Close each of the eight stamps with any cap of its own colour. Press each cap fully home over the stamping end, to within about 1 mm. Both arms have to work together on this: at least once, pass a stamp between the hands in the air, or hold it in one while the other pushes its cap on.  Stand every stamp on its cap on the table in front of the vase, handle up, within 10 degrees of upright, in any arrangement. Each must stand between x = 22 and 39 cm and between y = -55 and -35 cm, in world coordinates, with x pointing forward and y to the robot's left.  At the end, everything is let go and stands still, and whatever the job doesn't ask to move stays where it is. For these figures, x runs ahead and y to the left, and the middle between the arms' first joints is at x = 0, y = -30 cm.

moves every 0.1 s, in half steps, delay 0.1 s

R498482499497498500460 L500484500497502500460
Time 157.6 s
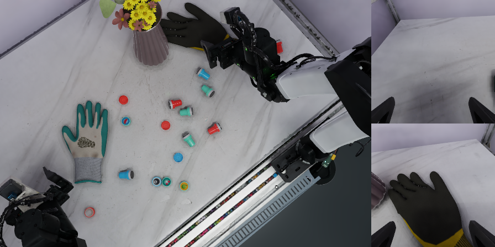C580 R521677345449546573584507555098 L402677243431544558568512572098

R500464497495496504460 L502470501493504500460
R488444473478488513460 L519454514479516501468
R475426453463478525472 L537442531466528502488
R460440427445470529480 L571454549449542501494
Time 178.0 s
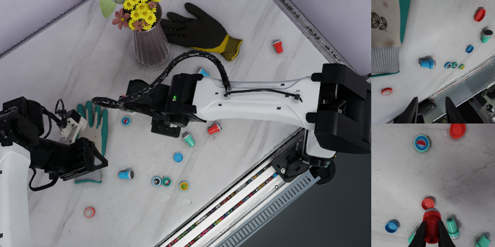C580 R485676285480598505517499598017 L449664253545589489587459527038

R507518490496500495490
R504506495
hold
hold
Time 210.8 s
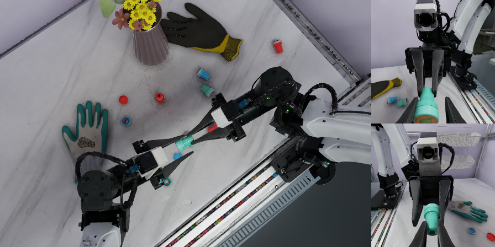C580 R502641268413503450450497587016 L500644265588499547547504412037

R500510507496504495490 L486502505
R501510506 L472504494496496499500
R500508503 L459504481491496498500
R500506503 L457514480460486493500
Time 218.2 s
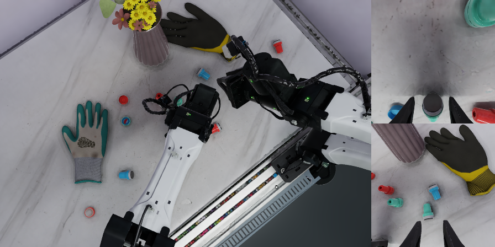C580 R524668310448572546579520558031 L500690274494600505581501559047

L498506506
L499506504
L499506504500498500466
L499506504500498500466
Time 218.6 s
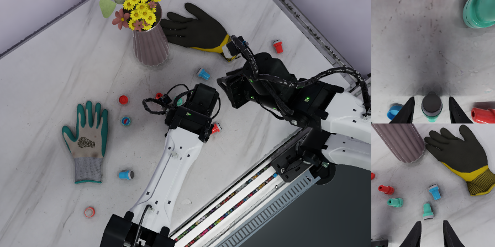C580 R524668310448572546579520558031 L500690274495600506581501559039

L499506504500500500481
L498506503500500500489
L499506502497500500489
L497506500497500500489
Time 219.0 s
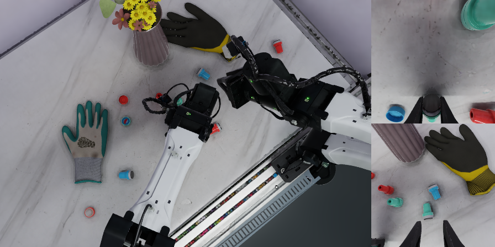C580 R524668310448572546579520558031 L500690275495600506581501559024

L498506499
L498506493
R498498493512486497506 L498480493
R495498486523472493506 L499456492
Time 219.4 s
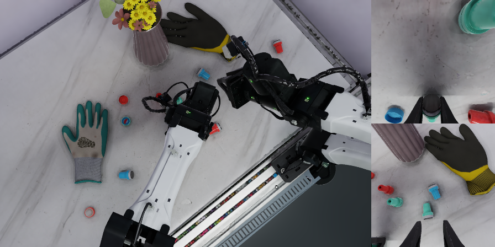C580 R524668310448573545579520558032 L500690276495600506580500559024

R484496458548450486500 L483414490490484487490
R468484433568430484500 L467376490485470474490
R459476421582424482500 L439382484471448455490
R460470430586430482500 L421400472459434444490
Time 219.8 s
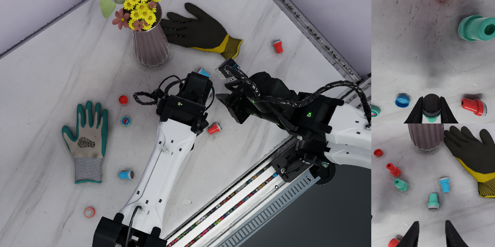C580 R522671300442569543561502580036 L497682277501600502575498566024

R460470440590440483500 L441440462459440449490
R462470444591446486500 L473474459463454457490
R459468444597450488500 L512488464475476471490
R456466442600452488500 L536492469483492480490
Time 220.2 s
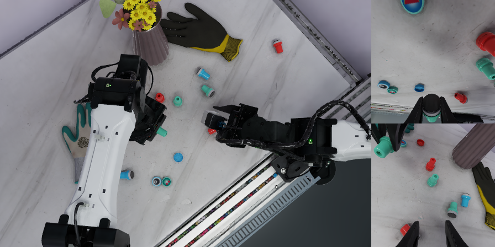C580 R517670285431559542523462590036 L481674277522597491550497587024

R449464439607454488500 L533490477488498486490
R444462438608456489500 L526490479492500491490
R439458444608462494500 L520490483493500492490
R436454449602466497500 L519490484495500494490
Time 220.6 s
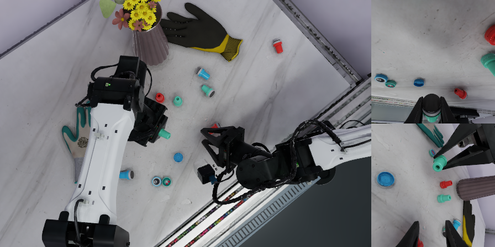C580 R510673272424548544486422561036 L483674276527595488548498588024

R430450470592472504500 L516492485495500494490
R426450484582476507500 L510492490
R425448503555484514500 L505494494
R426448514530492517500 L501496496
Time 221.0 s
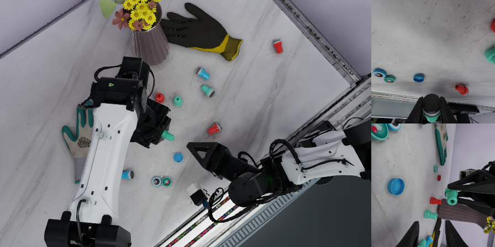C580 R502675266419535547468406515036 L486674274530594486548498588024

R440444512511496521500
R457452497503496520500
R473466489501494516500
R482476491500496510500 L499496502
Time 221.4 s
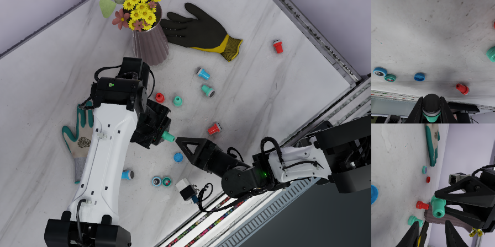C580 R496672270417527549472404506036 L486674274530594485547499588024

R483480492500498510500 L499496502
R485480494498498509500 L499496502
R486482495498498509500 L499496502
R491488496498498506500 L499496502
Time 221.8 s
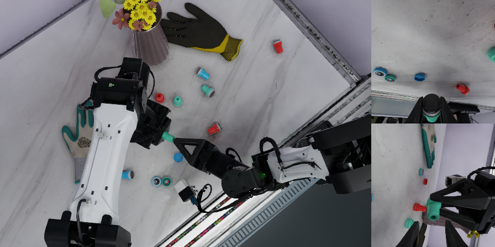C580 R495670269416525548475403506036 L486674274530594485547499588024

R495494496 L499496502
L499496502
L499496502
L498494503
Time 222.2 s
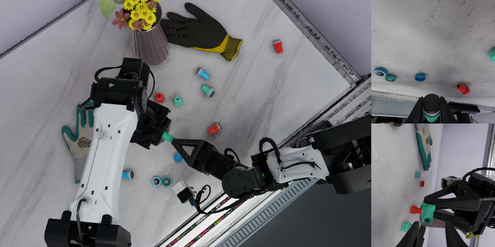C580 R494669268415523547477403506036 L486674273530594484547499588024

L499494504
R490508507 L499494504
R480516513499502502500 L500496503
R470516517 L499496504
R467508520 L500496503
R476494512
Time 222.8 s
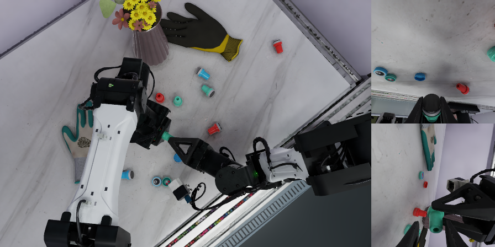C580 R491672270416525548475403506036 L486674273530594485547499588024

R486490505
R497496498
hold
hold
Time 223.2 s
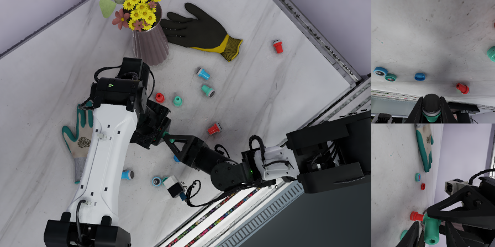C580 R488671271415523548477403507036 L486674273530594485547499588024

hold
R502500501500500500471
R502500501500500500471
R502500501500500500485
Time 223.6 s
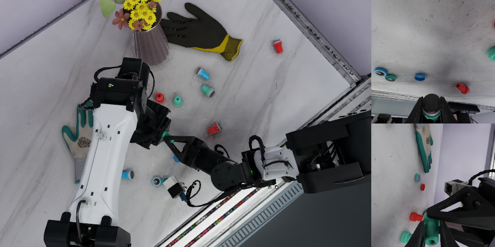C580 R488671271415523547477403507020 L486673274530594485547499588024

R502500501500500500491
R502500501500500500491
R502500501500500500491
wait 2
L500502500500500500515
L500502500500500500515
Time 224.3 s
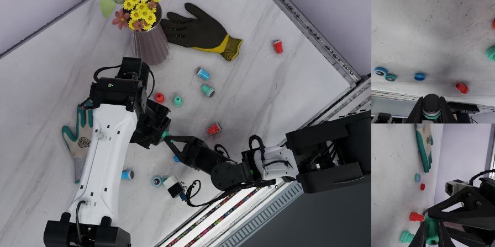C580 R488671271415523547477403507017 L486673274530594485547499588025

L500502500500500500512
hold
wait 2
R515496494492496504490 L493482502499500502507
R528490486483490510490 L486460505499500502507
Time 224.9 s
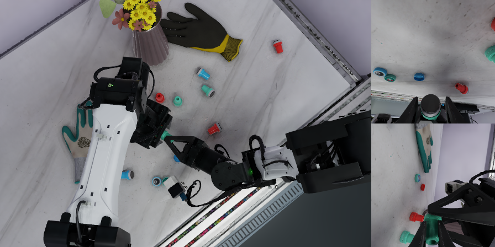C580 R488671271415523547477403507017 L486673274530594486547498588039

R534468488453478522490 L456444519508510509500
R530444490428466536490 L431446525512520517500
R518434496414460538490 L397488530517530528500
R511448488411454528490 L379530537519536534500
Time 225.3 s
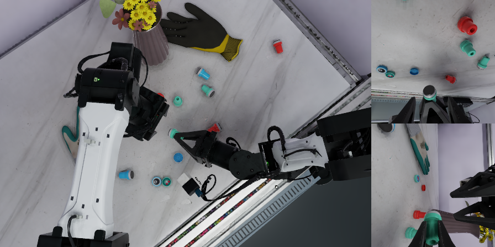C580 R495666273409522536487404525017 L482660280527596497551488585044

R504466475412446516490 L378582535514542541500
R504478468414442508490 L382600546519546542500
R505486466413438499490 L404620540517544540500
R505486466411436495490 L421630535518540536500
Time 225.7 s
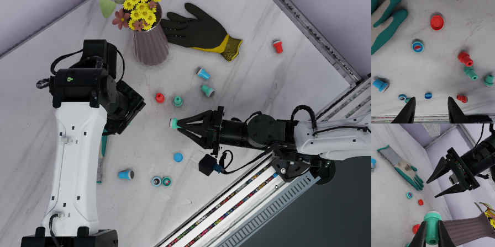C580 R496657278402516513495420559017 L465667285511599504566490574044

R503472467406434492490 L446614525508530526500
R500456467402432491490 L465582523505520516500
R499462464416438489490 L475546526506512509500
R505480461428444486490 L482544514500506507500
